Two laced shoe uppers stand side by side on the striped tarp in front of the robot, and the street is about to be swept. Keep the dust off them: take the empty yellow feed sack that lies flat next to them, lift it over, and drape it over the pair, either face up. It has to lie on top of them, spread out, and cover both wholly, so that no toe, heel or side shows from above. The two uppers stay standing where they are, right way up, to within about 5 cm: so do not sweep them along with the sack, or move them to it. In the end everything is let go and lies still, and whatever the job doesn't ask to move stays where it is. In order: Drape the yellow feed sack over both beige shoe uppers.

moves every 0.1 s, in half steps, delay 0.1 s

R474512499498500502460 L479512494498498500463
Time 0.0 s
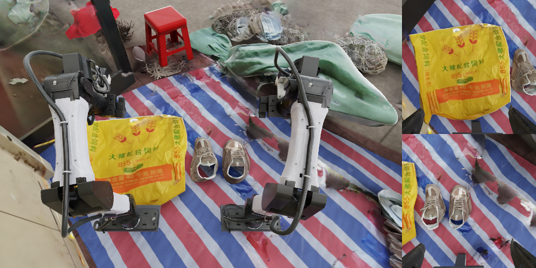C556 R563641365500587549600501499092 L425643366498589547600502499092

R450524500496498502460 L458522487494498499463
R431532498496500502475 L444532483492498499483
R431530496498504502493 L442532483494502499500
R445524495500508502500 L454532487494504499500
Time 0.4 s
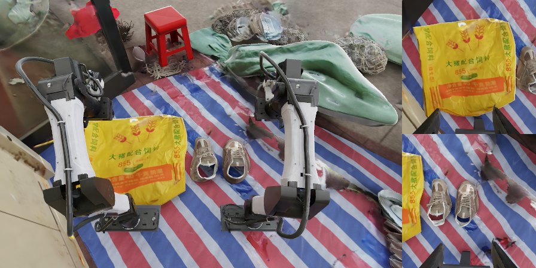C556 R553646365495589545600503505048 L418646363496590542600502504056

R447528496500510504500 L454532489496506498500
R443532497500510504500 L451536492496506497500
R439536495498510504500 L444540491496506497500
R439538497498510502500 L447542492496506497500
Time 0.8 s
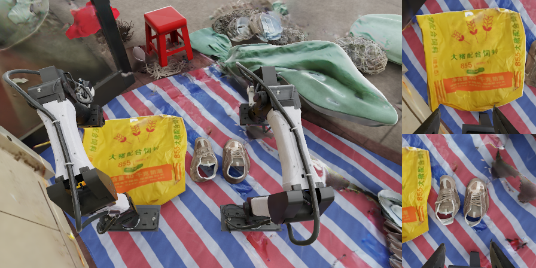C556 R542653364493590543600505506047 L409653360497593537600501506056

R441540499500510502500 L446544490496506498500
R439542499500510504500 L446544490496506498500
R464530498500510502500 L463530494498506498500
R466532500498510502500 L465532496498506498500
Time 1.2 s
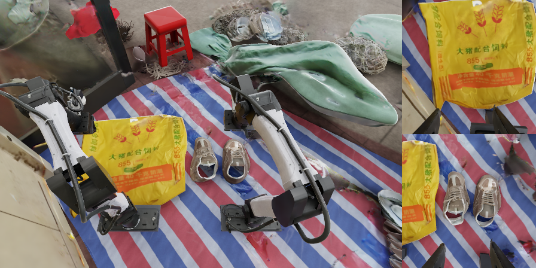C556 R530660364491591541600506507047 L400660357497594533600501507056

R456540503498508502500 L459538495500504498500
R442552503496506502500 L448550490498502498500
R462540503496508500500 L465538494
R464542502498508500500 L467538494498504498500
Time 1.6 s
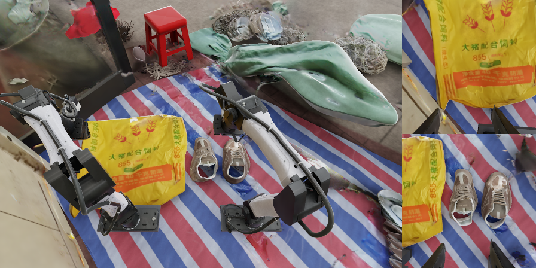C556 R521668363490592538599509507047 L392668355498596529600500507056

R458546505500508500500 L461542495500504498500
R448560502498506500500 L450554490498502498500
R466546500496506498500 L467542494
R468546500498506500500 L469542494498502498500
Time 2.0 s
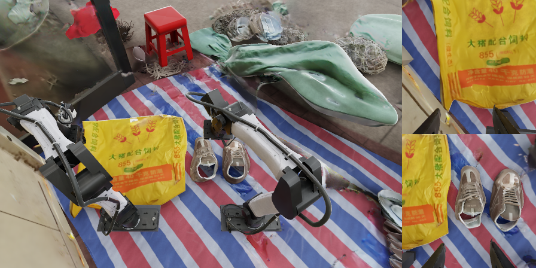C556 R513675363489592537599510506047 L386674353498596527600500508056

R460550505500506500500 L463546492498502498500
R452566502498504500500 L452558488
R470552500496506498500 L467546490
R472550499498506498500 L469546492498502498500
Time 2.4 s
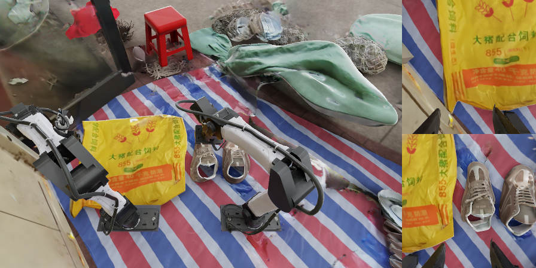C556 R506684363487592536599511507047 L380682352498597525600500509056

R464554504 L465550494
R456570501498504498500 L458564489496500498500
R473556497496504497500 L472550487
R476554499 L473550489
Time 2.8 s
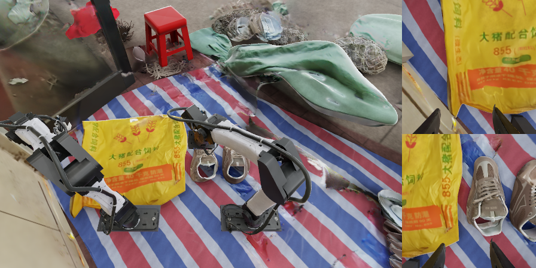C556 R499693363487593535599512507047 L375690350499597523600499509056

R470558504 L467556490498500500500
R464574502500504500500 L462570484
R480558498 L474554487
R482558498 L476554487496500498500
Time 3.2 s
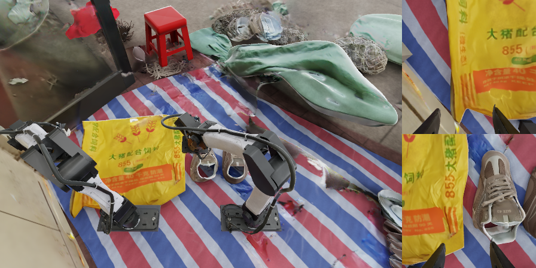C556 R493703363486593534599513506047 L370699349499597522600499509056

R474562501500504500500 L471558489
R470580500 L468574486496500500500
R485562496497502494500 L480558484
R487560495 L482556484
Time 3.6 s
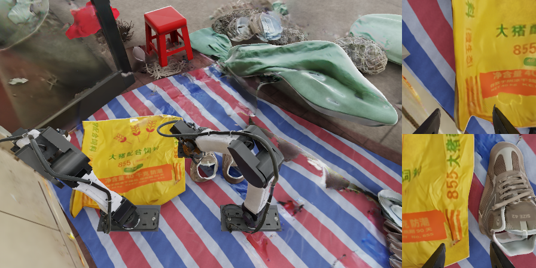C556 R488713363485593533599514506047 L366709348499598522600499510056

R480564502502504500500 L474560487496500500500
R478578501 L474572485
R491566495497504494500 L484562486
R496554497497502494500 L486550486
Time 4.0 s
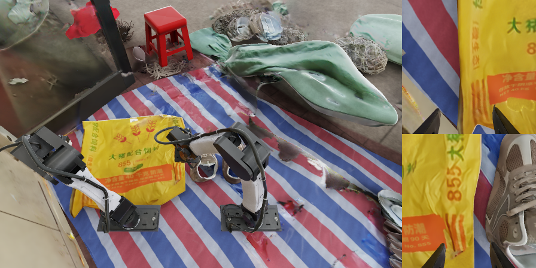C556 R484723363484593533599514506047 L363719347499598520599499510056

R492542503 L485542490
R492542503 L487542490
R494538501 L491540489
R494532501 L491534489
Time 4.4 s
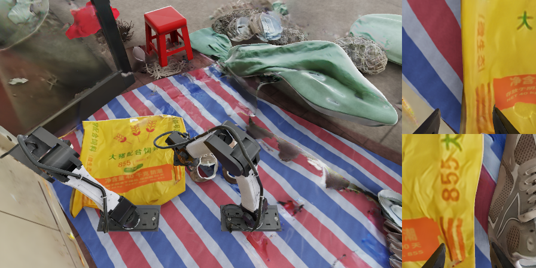C556 R482731363485594531599514506047 L361725347499598520600499510056

R496526500 L491528491
R496524500 L493524491
R496522502 L493524491
R498522502 L493524491
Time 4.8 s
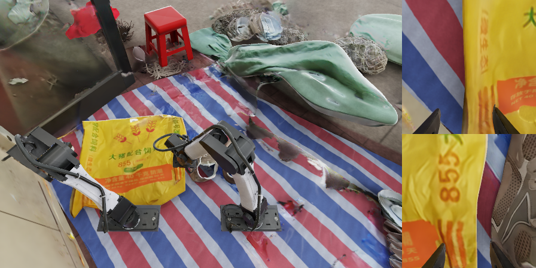C556 R481734362485594531599514506047 L360728346499598520600499510056

R498520504 L493524491
R498514504 L495518493498500500500
R498510504 L495514493
R498506504 L495510493
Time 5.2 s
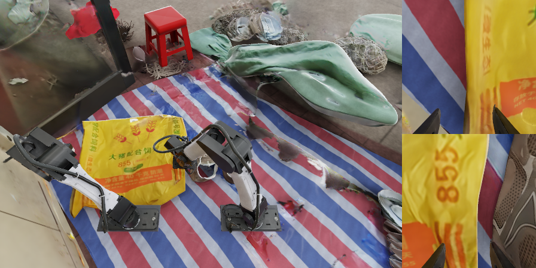C556 R481737362485594531599513506047 L360731346500598520600498510056

R499504506 L495510493
R499504506 L495510493
R499504506 L495510493
R500502504 L497508492
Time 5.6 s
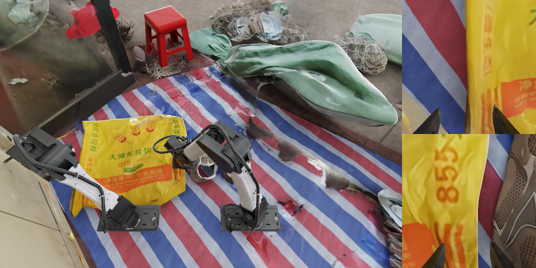C556 R481738362486594531599513506047 L359731346499598519600499510056

R498500504 L500504496
R498498504
R498498502
hold
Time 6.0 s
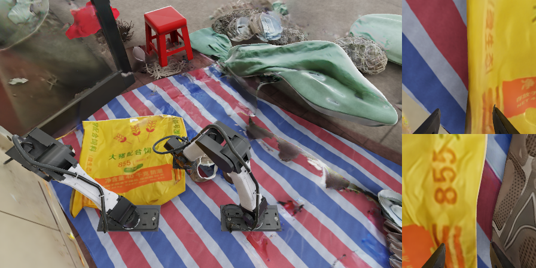C556 R481738362487594532599512505047 L359732345499598519600499510056

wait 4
R498504500 L500506500
R496510500 L502510500500502500500
R498514500 L504514500
R500516500 L506516499
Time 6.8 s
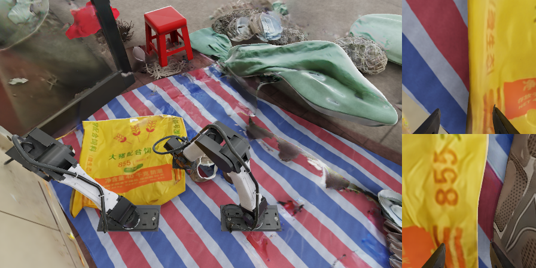C556 R481738363486594533599513505047 L359733345499598519600499509056

R500514500 L506516499
R500512500 L506514501
R500514500 L506514501
R500516498 L506516501
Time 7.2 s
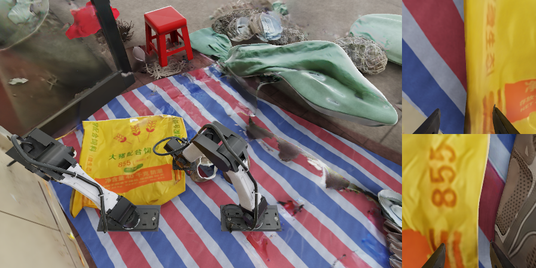C556 R481741363486594533599513505047 L360735345499598519600499509056

R502516498 L508514501
R502516498 L508516501
R504518498 L504516503
R504516498 L504514503
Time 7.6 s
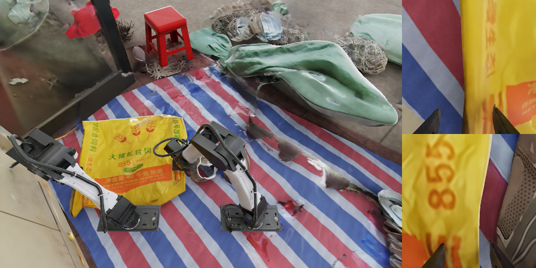C556 R480743363486593533599513506047 L360738345499598519600499509056

R505520495 L504516503
R500500500500500500500 L500500500
R500500500 L500500500
R502498500
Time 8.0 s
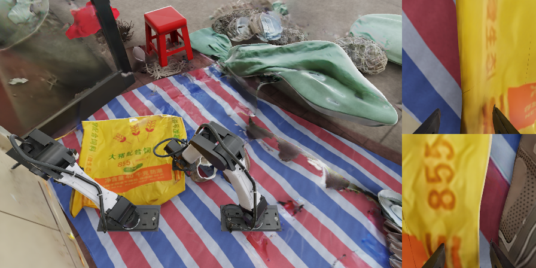C556 R480743364485593534599514506046 L360740345499598519600499509056

hold
R502498500500500500460 L500504500
R502498498500500500460 L500510500
R506500497500500498465 L500508500
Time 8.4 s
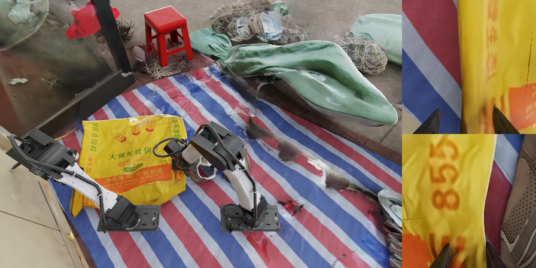C556 R479743364484593534599514506036 L360740345499598519600499509056

R506500499500500498465 L498510502500500500460
R506500499500500498465 L498514502500500502460
R506500499 L498512500500500502465
R506500497 L494512497498498504478
